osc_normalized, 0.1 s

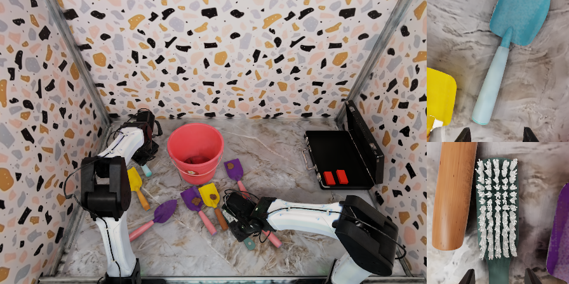R 191 -38 28, 22 14 -97, 56 -83 1, 41. L 450 332 95, 27 22 -94, 81 -59 9, 39. Camera -132 58 876, 65 0 -76, 0 -100 0

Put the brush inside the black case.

[0.001, 0.002, -0.009, 0.000, 0.000, 0.000, 0.11, 0.000, 0.000, 0.000, 0.000, 0.000, 0.000, 0.14]
